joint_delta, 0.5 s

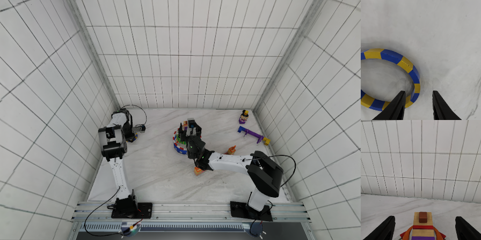R joints 62 101 59 42 50 0, 372 17 268, 99 11 0, 11 -99 -1, 73. L joints 13 131 105 -64 0 77, 426 402 31, -1 0 -100, -90 -43 1, 31. Camera -129 61 893, 65 0 -76, 0 -100 0

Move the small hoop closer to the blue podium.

R498501498500495499501 L501509478537504500499
